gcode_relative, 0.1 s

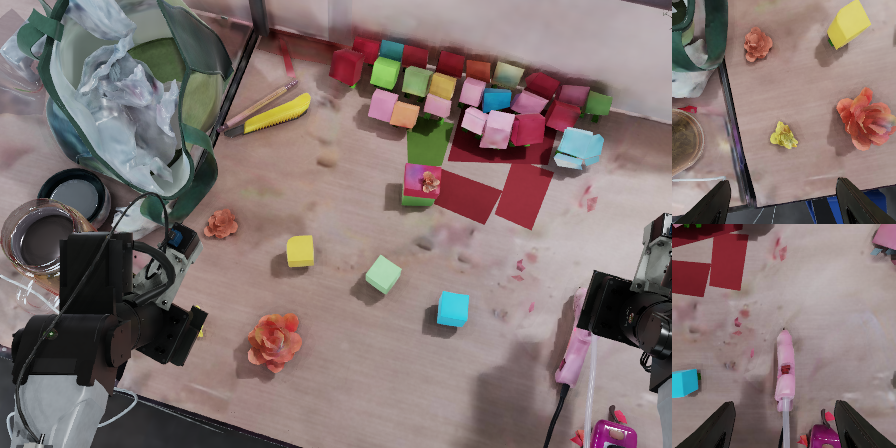R 387 -252 176, 43 1 -90, 0 -100 -1, 71. L 230 274 150, 40 -3 -92, -19 -98 -5, 76. Camera 101 20 953, 34 10 -93, 29 -96 0

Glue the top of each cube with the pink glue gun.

T1 G91 G1 X2.0 Y0.5 Z-8.9 A0.0 B0.0 C0.0 S64.4
T2 G91 G1 X0.6 Y0.2 Z-12.7 A0.3 B0.0 C-0.8 S74.9
